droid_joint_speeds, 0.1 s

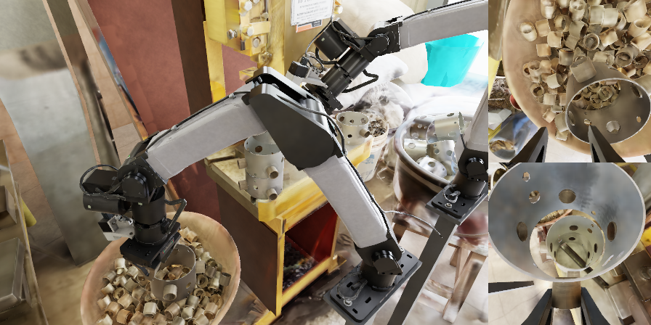R joints 30 89 73 -34 -25 -30, 319 88 209, 28 67 -69, 94 -35 3, 27. L joints 48 121 93 -53 -3 17, 283 521 47, 5 14 -99, 51 -85 -10, 43. Camera -134 585 568, 66 -47 -59, -61 -79 -5

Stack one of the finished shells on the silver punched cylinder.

[0.00, 0.13, 0.09, -0.08, -0.06, -0.04, 1.00, 0.01, -0.03, -0.04, 0.04, 0.02, 0.01, 0.52]
